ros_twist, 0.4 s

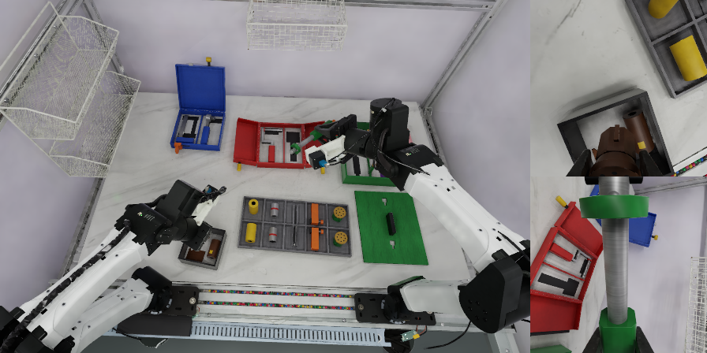R 368 -89 271, 60 65 -47, 39 27 88, 22. L 162 203 99, 30 -21 -93, -50 -87 4, 35. Camera -110 45 853, 51 0 -86, 3 -100 2

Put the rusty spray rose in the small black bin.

right_twist: {linear: {x: 0.021, y: -0.014, z: 0.028}, angular: {x: -0.02, y: -0.08, z: 0.02}}
right_gripper: {position: 0.000}
left_twist: {linear: {x: 0.000, y: 0.001, z: 0.000}, angular: {x: 0.00, y: 0.00, z: 0.01}}
left_gripper: {position: 0.000}
